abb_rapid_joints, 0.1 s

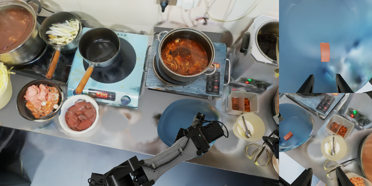R joints -31 76 81 -79 -30 -60, 266 -286 254, 47 31 -83, 55 -83 0, 44. L joints -52 99 75 -56 -4 -36, 227 -35 93, 15 -7 -99, -27 -96 2, 39. Camera 89 139 1018, 32 5 -95, 17 -99 0
T_ROB_R: MoveAbsJ [-31.0,75.6,81.1,-78.6,-29.9,-59.6], vmax, fine, tool0;
T_ROB_R: g_MoveTo 44.0;
T_ROB_L: MoveAbsJ [-52.3,99.4,74.5,-55.9,-3.8,-36.4], vmax, fine, tool0;
T_ROB_L: g_MoveTo 39.3;

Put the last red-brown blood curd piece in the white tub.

T_ROB_R: g_MoveTo 43.9;
T_ROB_L: MoveAbsJ [-53.2,99.7,75.7,-55.1,-7.7,-37.6], vmax, fine, tool0;
T_ROB_L: g_MoveTo 40.0;
